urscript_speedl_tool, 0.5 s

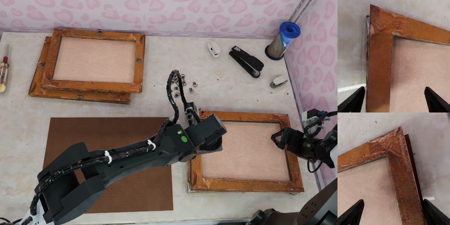R 443 785 289, -21 87 44, 91 34 -23, 90. L 169 781 282, 38 85 36, 90 -43 5, 91. Camera 863, 8 90 43, 100 -9 0

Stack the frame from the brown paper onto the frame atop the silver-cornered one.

speedl(in_tool([0.047, -0.008, -0.056, -0.10, 0.06, -0.06]), a=5) # right
rq_move(11) # right
speedl(in_tool([0.029, -0.029, -0.055, 0.14, -0.01, 0.02]), a=5) # left
rq_move(11) # left
